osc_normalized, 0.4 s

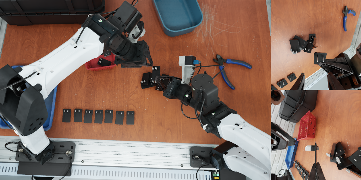R 253 -81 111, 55 72 -43, 17 -60 -78, 2. L 289 -28 153, -8 -56 -82, -7 -82 57, 37. Camera 8 4 855, 26 -1 -96, 4 -100 2

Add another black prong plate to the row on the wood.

[0.001, 0.004, 0.008, 0.006, -0.003, 0.002, 1.00, 0.001, -0.010, -0.014, 0.000, -0.004, 0.009, 0.19]
